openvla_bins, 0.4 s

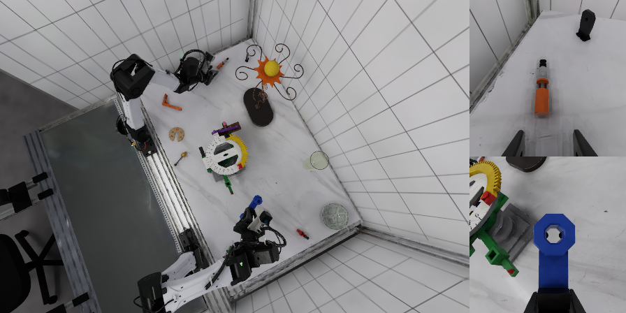R 61 221 781, 11 -64 76, 83 47 28, 25. L -113 -457 1037, 61 -52 60, 71 70 -12, 42. Camera 976, 0 -17 -98

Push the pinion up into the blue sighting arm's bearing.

123 117 119 139 130 83 0 129 128 128 128 128 128 110
